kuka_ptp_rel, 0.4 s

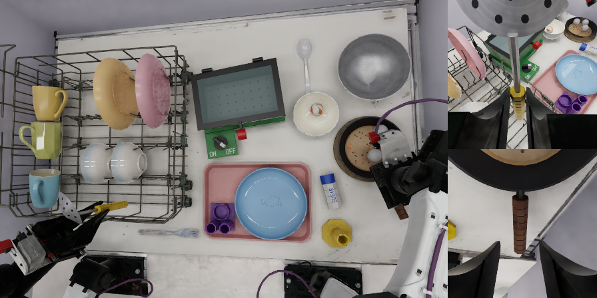R joints -30 100 72 -61 1 -51, 240 -476 91, 1 -2 -100, 36 -93 2, 47. L joints -18 34 47 -21 27 4, 215 157 331, 70 -70 -13, -71 -71 -1, 16. Camera 288 -206 876, 8 19 -98, 0 -98 -19

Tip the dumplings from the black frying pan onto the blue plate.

R: PTP_REL {A1 -0.18, A2 0.23, A3 0.25, A4 -0.11, A5 0.09, A6 0.31}
R: GRIP(46.1)
L: GRIP(0.0)
